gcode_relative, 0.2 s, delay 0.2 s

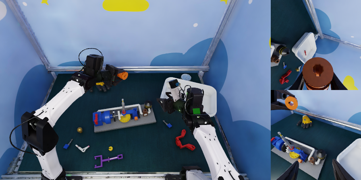R 338 -203 261, 73 57 -39, 58 -81 -9, 59. L 462 9 298, 54 -71 -46, 42 -26 87, 44. Camera -125 -58 883, 64 -1 -77, -1 -100 0

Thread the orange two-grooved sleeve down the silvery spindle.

T1 G91 G1 X-22.8 Y-11.5 Z-13.7 A-0.4 B-0.6 C1.3 S59.7
T2 G91 G1 X-2.4 Y-3.8 Z-2.5 A3.4 B-3.6 C-0.2 S0.0
